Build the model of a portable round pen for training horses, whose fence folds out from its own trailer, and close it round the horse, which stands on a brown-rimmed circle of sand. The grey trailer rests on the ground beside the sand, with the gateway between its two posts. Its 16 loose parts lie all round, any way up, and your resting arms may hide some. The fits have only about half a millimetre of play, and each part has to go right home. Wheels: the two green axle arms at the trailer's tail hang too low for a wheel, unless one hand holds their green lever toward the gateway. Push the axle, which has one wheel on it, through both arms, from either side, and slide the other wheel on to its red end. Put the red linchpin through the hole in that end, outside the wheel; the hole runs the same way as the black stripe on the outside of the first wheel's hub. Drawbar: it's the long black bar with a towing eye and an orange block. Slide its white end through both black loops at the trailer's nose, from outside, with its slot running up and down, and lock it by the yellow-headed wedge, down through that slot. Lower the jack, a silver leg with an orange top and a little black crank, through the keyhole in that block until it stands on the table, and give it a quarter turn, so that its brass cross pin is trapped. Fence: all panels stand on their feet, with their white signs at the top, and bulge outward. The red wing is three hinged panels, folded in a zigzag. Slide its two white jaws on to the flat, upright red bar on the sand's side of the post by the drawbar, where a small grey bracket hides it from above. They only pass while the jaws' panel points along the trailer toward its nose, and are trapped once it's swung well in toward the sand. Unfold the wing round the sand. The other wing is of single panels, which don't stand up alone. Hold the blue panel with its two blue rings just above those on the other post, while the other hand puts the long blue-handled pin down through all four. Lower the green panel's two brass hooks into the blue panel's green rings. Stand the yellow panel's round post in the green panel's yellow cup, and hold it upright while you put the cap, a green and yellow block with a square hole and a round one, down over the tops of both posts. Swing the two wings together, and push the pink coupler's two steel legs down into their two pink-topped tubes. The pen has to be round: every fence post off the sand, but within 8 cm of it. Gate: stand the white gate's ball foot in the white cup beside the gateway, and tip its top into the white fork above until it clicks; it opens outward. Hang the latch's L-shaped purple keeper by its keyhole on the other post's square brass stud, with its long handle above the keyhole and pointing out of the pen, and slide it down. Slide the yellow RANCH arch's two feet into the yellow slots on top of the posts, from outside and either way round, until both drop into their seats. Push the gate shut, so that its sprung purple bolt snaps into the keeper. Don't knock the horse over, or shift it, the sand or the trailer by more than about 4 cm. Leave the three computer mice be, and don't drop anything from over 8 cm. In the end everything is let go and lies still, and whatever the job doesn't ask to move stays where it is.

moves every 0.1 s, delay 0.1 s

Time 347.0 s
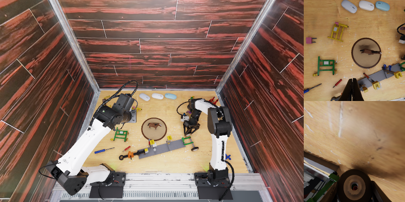C551 R567720349476583449588540524053 L477657348520582554598483488000

R505502487493500497490 L564502469508497478500
R505502487492500497490 L560501463506499477500
R505502487492500497490 L557501460505500476500
R505502487493500497490 L556503465505502481500
R505502487493500497490 L558504472506504485500
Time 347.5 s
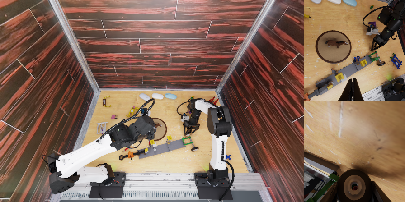C551 R567720349476583449588540524053 L504660329545571554589461477000

R505502487493500497490 L563509489508505492500
R504502487493499497490 L569519501510506499500
R504502487493499497490 L571529509511506504500
R505502487493499497490 L573528509512507505500
R505502487493500497490 L571526507514507503500
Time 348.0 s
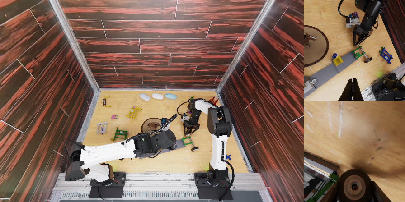C551 R567720349476583449588540524053 L531671323552568552585462465000

R504502487493499497490 L569527505514508502500
R504502487493499497490 L564535501514508503500
R505502487493499497490 L562541499513508503500
R505502487493499497490 L558546496513508504500
R504502487493499497490 L554550494513508504500
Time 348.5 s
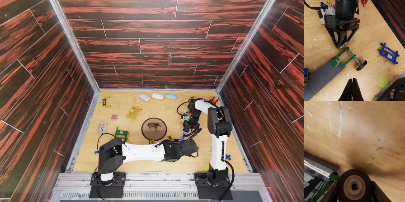C551 R567720349476583449588540524053 L557690322553567553583473451000

R504502487493499497490 L547553491513507504500
R504502487493499497490 L542556489512507504500
R505502487493500497490 L531551490510506504500
R505502487493500497490 L522545491508504505500
R504502487493499497490 L511524497507502503500
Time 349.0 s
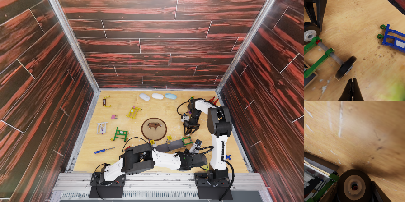C551 R567720349476583449588540524053 L573716316553567553579485440000

R504502487493499497490 L506508501506500500500
R505502488493499497490 L503498503505500499500
R505502488493499497490 L501497503504499499500
R504502488493499497490 L500499503503499501500
R504502487493499497490 L499500503503499501500
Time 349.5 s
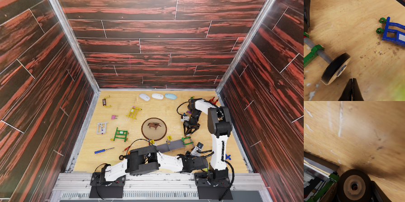C551 R567720349476583449588540524053 L575720315553565554578487438000

R504502488493499497490 L499501502503499501500
R505502488493500497490 L499502501
R504502488493500497490 L499502500
R504502488493499497490 L499503499
R505502488493499497490 L499504499
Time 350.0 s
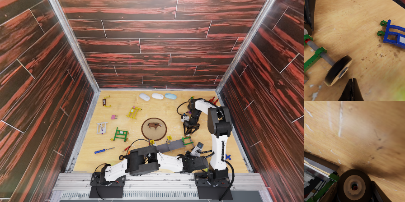C551 R567720349476583449588540524053 L575719316553564556578489439000

R505502488493499497490 L500503499
R504502488493499497490 L500503499
R504502488493500498490
R503502488493500498490
R503502488493500498490
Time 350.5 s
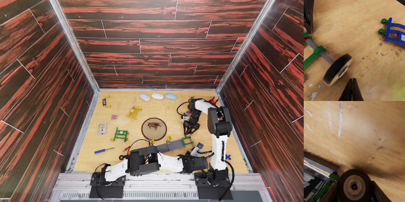C551 R567720349476582449588540524053 L575720316552564556578490439000

R504502489493500498490
R504502489493500498490
R504502489494499498490 L500500503
R504502489494499497490 L499500506
R504502489493500497490 L499500507
R503502489494500498490 L499501508499500499500
R503502489494500498490 L499502507
R503502489494500498490 L499503509499500498500
R503502491494500498490 L498504511
R503502491494500498490 L496505511
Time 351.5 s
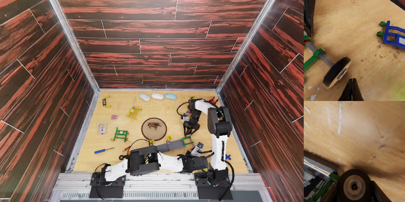C551 R567720348476582448588541524053 L576719317554563556578488439000

R503502491494499498490 L494507511
R504502491494499498490 L493508511
R504502491494499498490 L492509510
R503502491494500498490 L492508510
R503502491494500498490 L492508510
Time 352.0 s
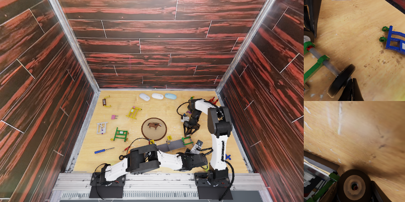C551 R567720348476582448588541524053 L576718320554562557578487439000

R503502491494499498490 L492507511
R504502491494499498490 L491506513
R503502491495500498490 L490506515
R503501493496500498490 L490506516
R503501494496500498490 L489505517
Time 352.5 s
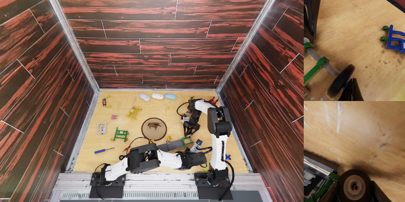C551 R567720348476581447588541523053 L576719321556562555577487437000

R503501494496500498490 L488505519
R503501494496499498490 L487504521501498502500
R503501494496500498490 L486504523501497502500
R503501494496500498490 L485503525501497502500
R503501494496500498490 L484503528501496502500
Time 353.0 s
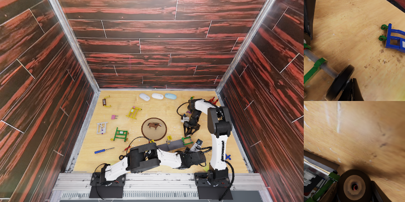C551 R567720348476581447588541523053 L577720321557563553575486435000

R503501494496500498490 L484502527501495502500
R503501494496500498490 L484502527501494503500
R503501494496500498490 L483501527502494503500
R503501494496500498490 L483501527502493503500
R503501494496499498490 L483501527502493503500
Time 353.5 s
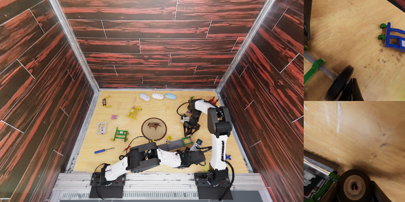C551 R567720348476581447588541523053 L577720321559563551573486434000

R503501494496499498490 L483501527502493502500
R503501494496500498490 L500500500500500500500
R503501494496500498490
R503501494496499498490
R503501494496500498490 L499500502
R503501494496500498490 L500500499
R503501494496500498490 L501500496
R503501494496500498490 L501500497
R503501494496499498490 L501500495
R503501494496500498490 L501500494
R503501494496500498490 L501500494
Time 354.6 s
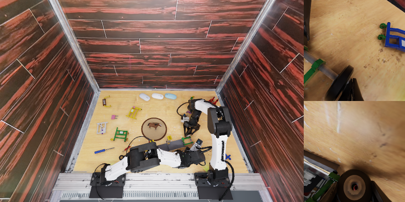C551 R567720348476581447588541523053 L577720321559563551573485433000

R503501494496500498490 L501500494
R503501494496499498490 L502500494
R503501494496500498490 L502500494
R503501494496500498490 L501500496
R503501494496500498490 L501501497
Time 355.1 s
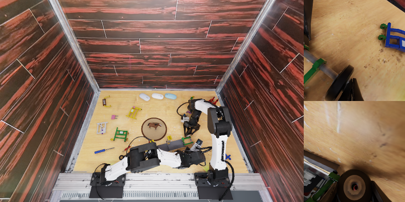C551 R567720348476581447588541523053 L577720321558563552574486434000

R503501494496500498490 L501501497
R503501494496500498490 L501501498
R503501494496500498490 L501501498
R503501494496499498490 L501501498
R503501494496500498490 L501501498
R503501494496500498490 L501501498
R503501494496500498490 L501501498
R503501494496500498490 L501500498
R503501494496499498490 L501500498
R503501494496499498490 L501500498
R503501494496500498490 L501500498
R503501494496500498490
R503501494497500498490
R503501494497500498490
R503501494496500498490
R502502494497499495490
R502502493497499493490
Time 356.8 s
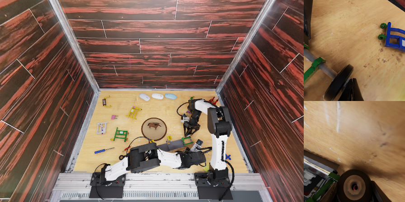C551 R567720348476581447588541523053 L577720320558563552574486434000

R503502494498500490490
R504502494499500489490
R504502495499499490490
R500500500500500500490
R500500500500500500490
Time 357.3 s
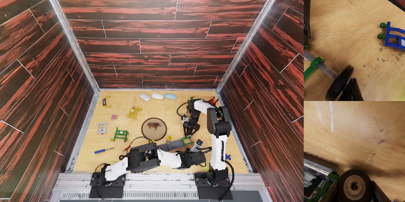C551 R567720347480582446591536521053 L577720320558563552574486434000

R500499500
hold
L498500499501499498500
L496500498502497496500
L495500496502495495500
L492501495503493494500
L493499501503494495500
